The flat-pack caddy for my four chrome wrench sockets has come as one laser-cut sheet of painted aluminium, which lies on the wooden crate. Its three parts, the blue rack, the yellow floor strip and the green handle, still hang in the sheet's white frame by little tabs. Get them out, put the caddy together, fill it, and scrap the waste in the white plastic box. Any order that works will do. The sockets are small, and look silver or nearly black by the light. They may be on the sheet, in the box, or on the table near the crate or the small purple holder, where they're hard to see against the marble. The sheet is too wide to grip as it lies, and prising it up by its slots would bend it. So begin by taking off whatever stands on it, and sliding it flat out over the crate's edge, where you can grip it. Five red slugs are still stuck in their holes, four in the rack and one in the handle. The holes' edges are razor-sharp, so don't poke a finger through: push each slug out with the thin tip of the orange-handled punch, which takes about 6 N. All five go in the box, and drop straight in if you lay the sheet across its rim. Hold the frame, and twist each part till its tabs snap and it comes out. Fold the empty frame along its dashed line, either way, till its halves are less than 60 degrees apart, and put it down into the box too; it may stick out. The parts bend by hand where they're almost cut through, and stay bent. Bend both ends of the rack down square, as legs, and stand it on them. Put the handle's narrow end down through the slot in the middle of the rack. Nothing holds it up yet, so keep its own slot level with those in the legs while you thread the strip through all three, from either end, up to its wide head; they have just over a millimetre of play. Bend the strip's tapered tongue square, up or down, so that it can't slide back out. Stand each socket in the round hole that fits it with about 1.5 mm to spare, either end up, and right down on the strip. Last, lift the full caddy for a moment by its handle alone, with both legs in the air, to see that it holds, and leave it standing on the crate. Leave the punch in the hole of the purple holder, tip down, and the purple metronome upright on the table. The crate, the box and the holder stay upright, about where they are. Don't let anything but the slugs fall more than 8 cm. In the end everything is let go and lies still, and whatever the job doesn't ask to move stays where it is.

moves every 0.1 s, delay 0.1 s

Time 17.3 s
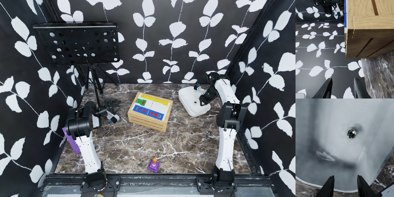C551 R600699396495600505580502559040 L458688387589499546501600500035

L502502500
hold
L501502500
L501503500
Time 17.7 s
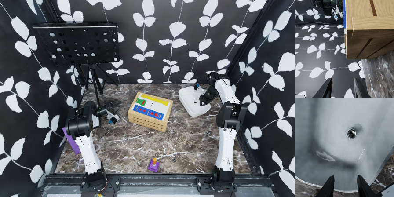C551 R600699396495600505580502559040 L458688387589499545501600501035

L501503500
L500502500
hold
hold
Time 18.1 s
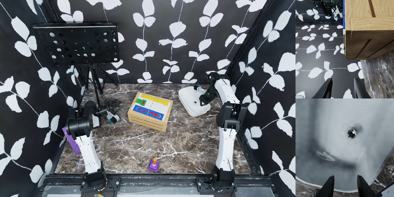C551 R600699396495600505580502559040 L458688387590499544501600499035

hold
R498501506504508501500
R494502512507515502500
R491504516510522503500
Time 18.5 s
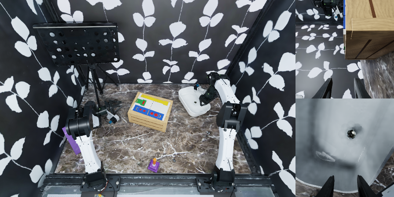C551 R600699396495600505581501559040 L458688387590499544502600499035

R489498520513525504500
R489489523516527504500
R491480527518529504500
R491477528519529504500
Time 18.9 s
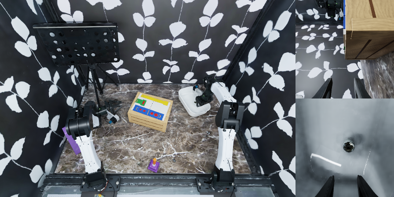C551 R596707400495599511592501539040 L458688387590499544502600499035

R492479527519529504500
R494486524518528504505
R496489523517527503505
R500494519514520502500
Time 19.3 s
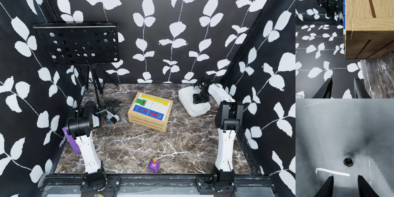C551 R592709405495597524599501515043 L458688387590499544502600499035

R502495516512513500500
R504494511510508500500
R505494509508506499500
R504493507507504499500
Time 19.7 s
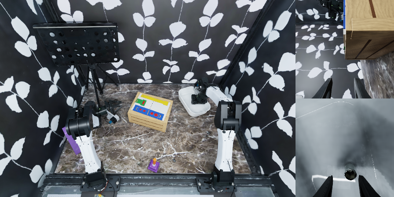C551 R591713408497596529600502503044 L458688387590499544502600499035

R504493507507503499500
R504492504506503498500
R504493503505502498500
R504493504505502499500
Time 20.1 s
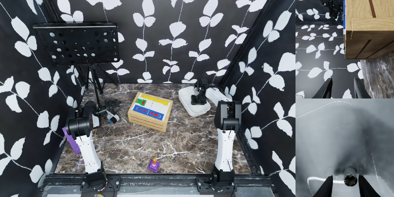C551 R591715409497595531600502502044 L458688387590499544502600499035

R504494504505502499500
R503496503504502499500
R503495502504502499500
R503493502504502499500
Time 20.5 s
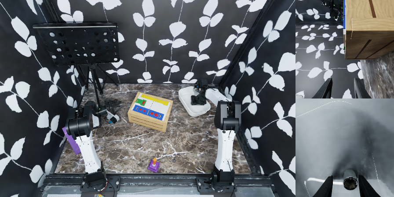C551 R591716409497595532600502502044 L458688387590499544502600499035

R503493501503502499500
R503491502503502499500
R503491502503502499500
R503491502503502499500
R503491502503502499500
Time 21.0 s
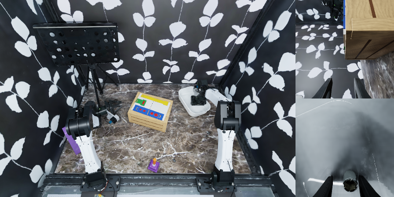C551 R591717409497595532600502502044 L458688387590499544502600499035

R503491501503501499500
R502490501
R502491502
R501492502
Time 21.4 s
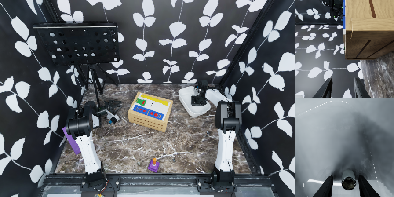C551 R592716409499594534600501501044 L458688387590499544502600499035

R501497501
hold
hold
hold
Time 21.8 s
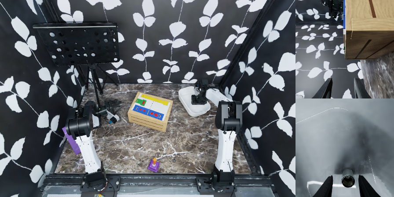C551 R592715410499594535600501501044 L458688387590499544502600499035

R501501500499500500483
R503501500499500500483
R502501500499500500475
R501501500499500500483
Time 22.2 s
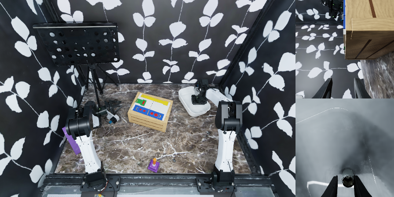C551 R592715410499594535600501501029 L458688387590499544502600499035

R501501500499500500491
R500501500499500500493
R501501500499500500493
R501501500499500500493
R501501500499500500504
R501501500500500500490
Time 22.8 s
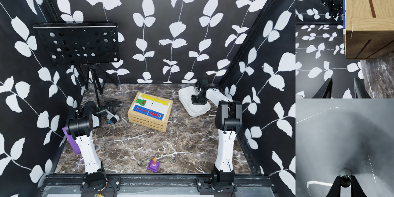C551 R592715410499594535600501501019 L458688387590499544501600499035

R501493501
R501485501500500500504
R500469501
R500456500
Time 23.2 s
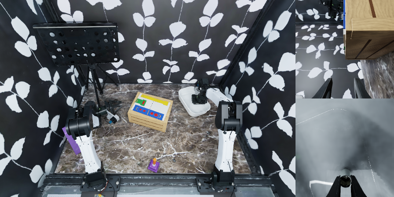C551 R592712410499594535600501501019 L458688387590499544501600499035

R501449495
R501445490
R501457465
R501470443
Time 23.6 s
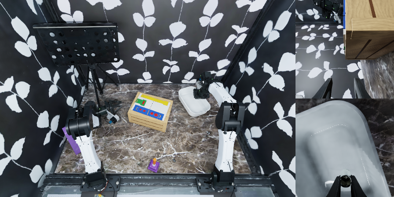C551 R592698411499593536600501501019 L458688387590499544501600499035

R497484425498498500500
R493488430501496500500
R486497439503493500500
R480504444504490500500
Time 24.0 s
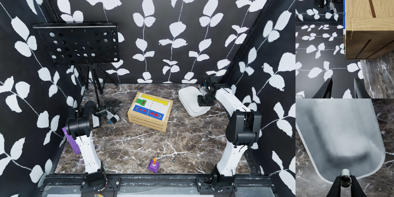C551 R591692386499595532600501501019 L458688387590499544501600499035

R475514445503488500500
R473519446503487500500
R474521447504487500500
R474522446504487501500
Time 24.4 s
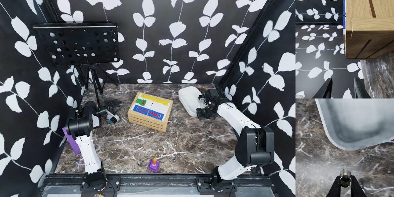C551 R585696365496595531599500511019 L458688387590499544501600499035

R474521446504487501500
R474521446504487501500
R477526452503489501500
R480531457502491501500
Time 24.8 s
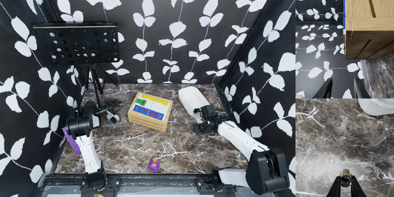C551 R577702345492594532597500525019 L458688387590499544501600499035

R488534475502495501500
R494535491
R498527503503501501500
R498522506503501501500
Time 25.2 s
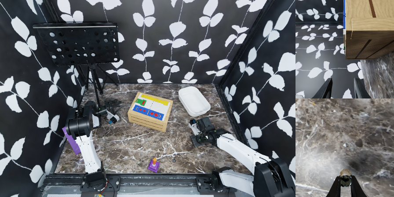C551 R573712335489594531595501532019 L458688387590499544501600499035

R498514505
R499510503
R499508501
R500508499
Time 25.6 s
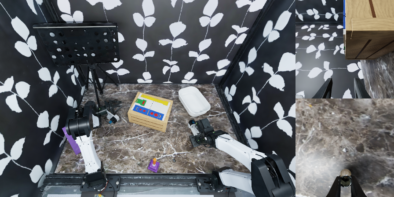C551 R573714336488593534595501532019 L458688387590499544501600499035

R501509497
R501509497
R501508497
R501505498
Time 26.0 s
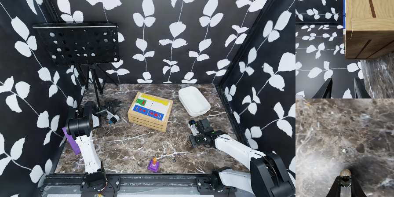C551 R573715336488593534595501531019 L458688387590499544501600499035

R501503498
R501503497
R501503496
R501503496
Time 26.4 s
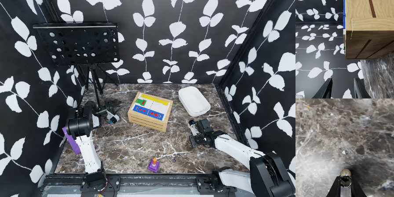C551 R573716337488593535595501531019 L458688387590499544501600499035

R501503496
R501503496
R501503496
R501503496
R501502497499500500519
R500501498499500500519
R500499500500500500513
R498494506
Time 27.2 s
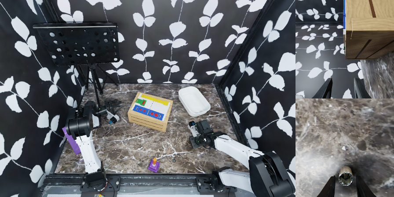C551 R573717335489594533595501531036 L458688387590499544501600499035

R498493507503500501500
R497493507503500501500
R499480504503500501500
R500467500503500501500
R494447505505502502500
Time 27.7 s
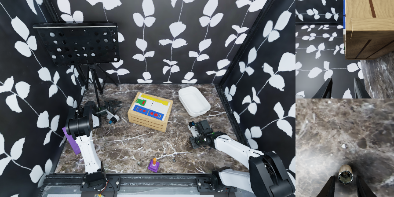C551 R574717334489594531595501531037 L458688387590499544501600499035

R488433511508504503500
R474439523510510503500
R465451531511515504500
R459460539512520504500
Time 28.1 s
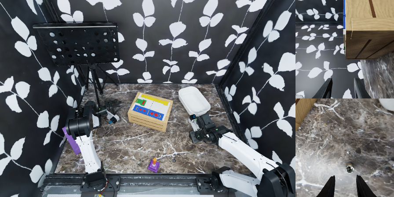C551 R568700339488591539596501528037 L458688387590499544501600499035

R459462547514524505500
R458457553517526507500
R457452557520526508500
R456451558521526509500
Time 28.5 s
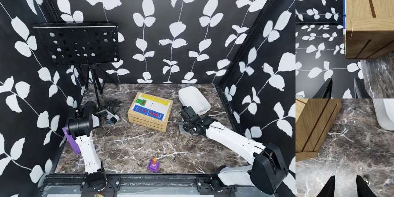C551 R555693348494589546599500514037 L458688387590499544501600499035

R456452557521526508500
R455462557521527508493
R455472557521527508493
R472482540516521506500
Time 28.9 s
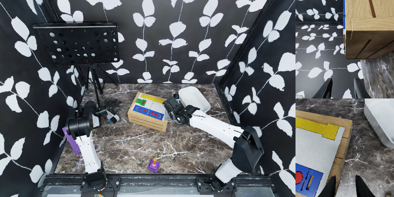C551 R537683367502578562599505490033 L458688387590499544501600499035

R489484524512514505500
R501481512509508504500
R500478510508505504500
R499479509507503503500
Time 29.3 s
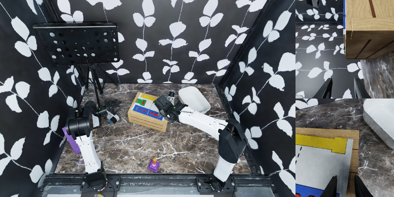C551 R532684373509575566597507478031 L458688387590499544501600499035

R498479508507502503500
R498482507506502503500
R498486505505501502500
R499490502503500502500
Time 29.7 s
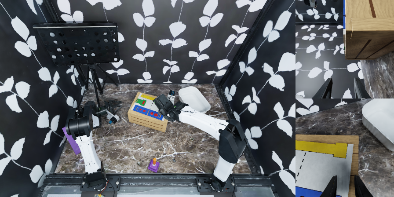C551 R532681374510572569597509476031 L458688387590499544501600499035

R499493501
R499495500
R500497499
hold
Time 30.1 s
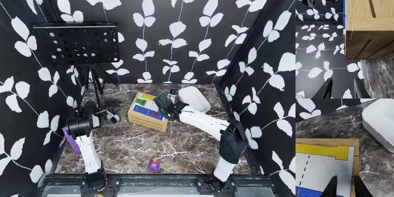C551 R532679375509570570596511476031 L458688387590499544501600499035

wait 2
R500502499
R500502499
R500502499
R500502499
R500502499
R499502499
R500502499
R500502499
R500502499
R500502499
R499513499
R499524498
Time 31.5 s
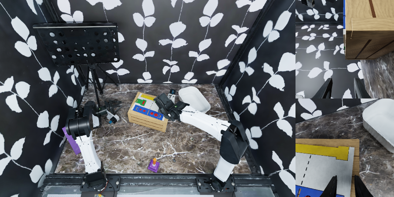C551 R532679375509570571596512476031 L458688387590499544501600499035

R499527498
R498524500
R496517502
R496517502
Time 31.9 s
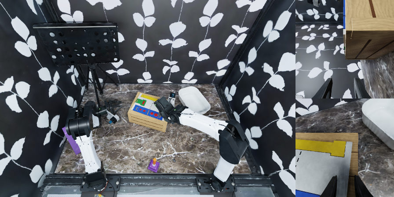C551 R532685374509571570597511476031 L458688387590499544501600499035

R496514502
R495512502
R487510505
R480510508
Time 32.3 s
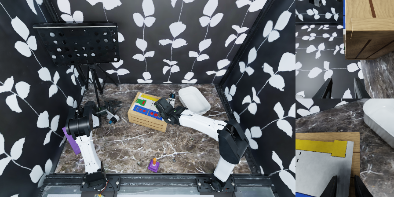C551 R532686374508570571596513477031 L458688387590499544501600499035

R473510510
R472510511
R475512509498501498500
R476512509498502497500
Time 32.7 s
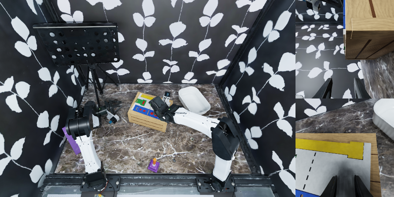C551 R523686378505569572597514479031 L458688387590499544501600499035

R478512509498502497500
R478512509498503496500
R487513505498503496500
R496514502498503496500
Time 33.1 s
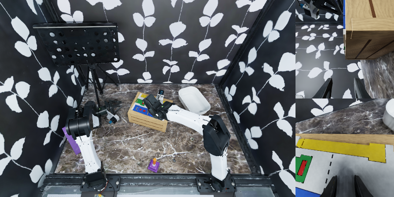C551 R515686381504569572597515480031 L458688387590499544501600499035

R503514500498503496500
R503513501498503496500
R503512501499503496500
R502512501499503497500
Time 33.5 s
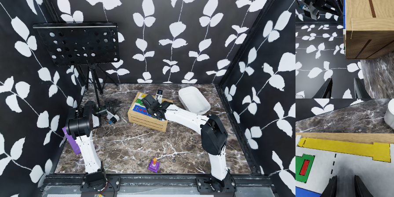C551 R514686381505570571597514480031 L458688387590499544501600499035

R502511501499503497500
R501511500498502498500
R501511499498501498500
R501511497497500498500
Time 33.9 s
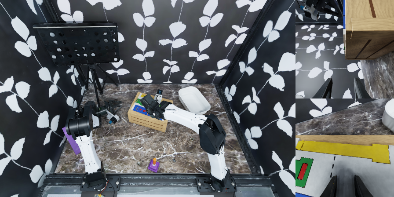C551 R514686382508569572596513477031 L458688387590499544501600499035

R501511497497499498500
R501510497497499499500
R501510497497499499500
R501510497497499499500
R506497495498499499500
R512485494500500500500
R524487488499500500500
R535488482498500500500
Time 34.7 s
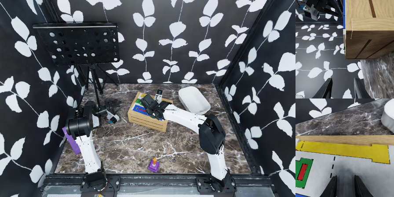C551 R515686382509568573596513477031 L458688387590499544501600499035

R543489479
R544490481498499500500
R532494487
R520499492
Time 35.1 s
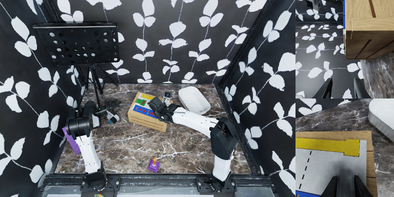C551 R527687375511571570596511475031 L458688387590499544501600499035

R509504496
R506509497
R506509497
R506509497
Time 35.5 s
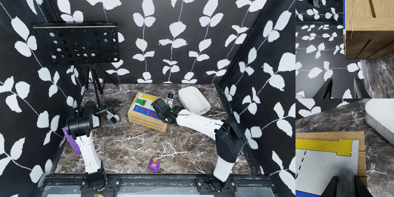C551 R529686375509569572596513475030 L458688387590499544501600499035

R498509499497498499500
R490509502496498499500
R482509505496498499500
R474509507497498499500
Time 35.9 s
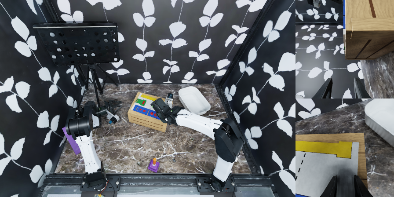C551 R529686376510568573596512475030 L458688387590499544501600499035

R472509506496498500500
R470509504496497501500
R469508503495497502500
R468508502495497502500
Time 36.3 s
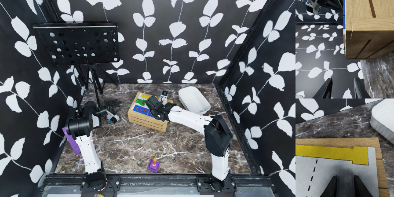C551 R523686381513567573596510474030 L458688387590499544501600499035

R475509499495497502500
R484509495496497502500
R491509492495497503500
R492509492495497503500
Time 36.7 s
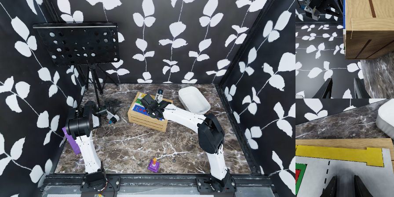C551 R517687383514567573596510473030 L458688387590499544501600499035

R492509492495497503500
R492509492495496502500
R492509492495496502500
R492509493495496502500
R501497493497498501500
R510485493499499500500
R522486486498499501500
R532487480497498502500
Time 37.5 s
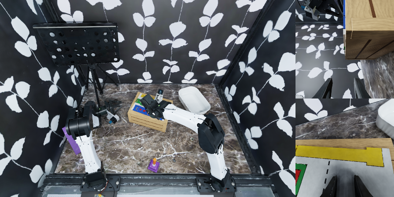C551 R517687383514567573596510473030 L458688387590499544501600499035

R539489474497496502500
R540489477497496503500
R527495486499497503500
R513500494500497503500
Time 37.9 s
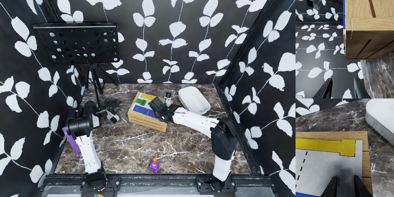C551 R529687375512571570596509474030 L458688387590499544501600499035

R503503499502497503500
R501507499501497502500
R502507499500497500500
R502506498499497499500
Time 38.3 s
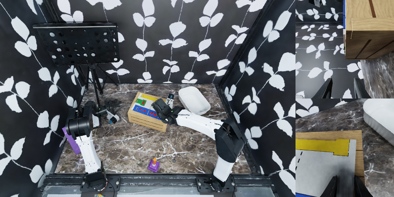C551 R530687374510569571596512474030 L458688387590499544501600499035

R495506500498497498500
R487506503497497498500
R478506506497497498500
R474506509498497499500
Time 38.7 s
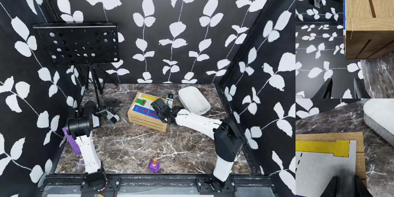C551 R529687376512568572596512473030 L458688387590499544501600499035

R470506506497496501500
R468506505497496501500
R465506504497496502500
R464506504497496502500
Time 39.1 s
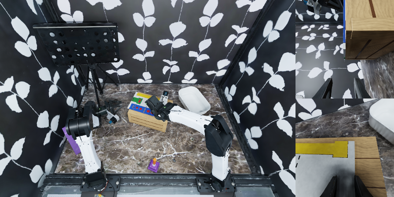C551 R524687380514567572596510472031 L458688387590499544501600499035

R472506499496495503500
R480506496496495503500
R487507493496495503500
R488507493496495503500
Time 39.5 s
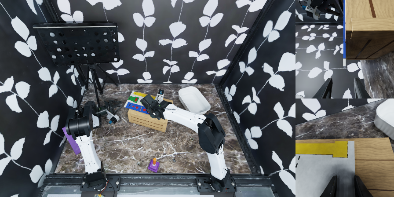C551 R518687383515567573596510472031 L458688387590499544501600499035

R488507493496495503500
R488507493496495503500
R488506493496495503500
R488506493496495503500
R494488485496493502500 L519501507500497500508
R500470477496492502500 L538501514500494500508
R500470457495482501500 L543501517500494500500
R501471441496473499500 L536502519500494500500
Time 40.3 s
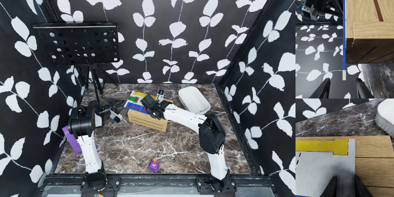C551 R518687380512570571596509475031 L467688388590499544501600499042

R501473436499467498504 L514502516500494501490
R497474441502465499500 L500502514500494501490
R493475446504465501505 L496502509499495501486
R491474448505465502500 L497502505499497500491
